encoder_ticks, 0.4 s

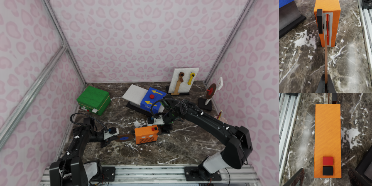R joints 37 89 75 -60 -26 -59, 214 -43 163, -9 50 -86, 98 18 0, 75. L joints 12 66 33 -57 54 93, 178 202 102, 17 -79 -58, -98 -17 -4, 4. Camera -111 64 887, 64 -1 -77, -1 -100 0
2472,3062,2901,1367,1756,1377,75,2185,2797,2422,1405,2662,3110,4

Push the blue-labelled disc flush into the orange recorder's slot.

2472,3062,2901,1367,1756,1377,76,2182,2797,2424,1382,2669,3105,0
